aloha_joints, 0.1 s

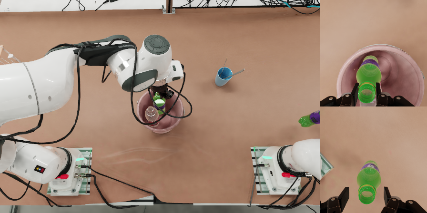R joints 1 -67 -42 -166 -39 102 -60, 194 -710 236, 0 0 -100, 77 -64 0, 64. L joints -23 -1 -36 -123 -1 122 -25, 271 64 245, 0 0 -100, -57 -82 0, 33. Camera -47 49 1027, 32 1 -95, -1 -100 -2
[-0.400, -0.013, -0.631, -2.154, -0.013, 2.130, -0.442, 0.37, 0.013, -1.172, -0.728, -2.891, -0.685, 1.784, -1.043, 0.73]

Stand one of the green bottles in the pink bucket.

[-0.408, 0.014, -0.636, -2.136, 0.005, 2.132, -0.468, 0.00, 0.013, -1.172, -0.728, -2.891, -0.685, 1.783, -1.043, 0.73]
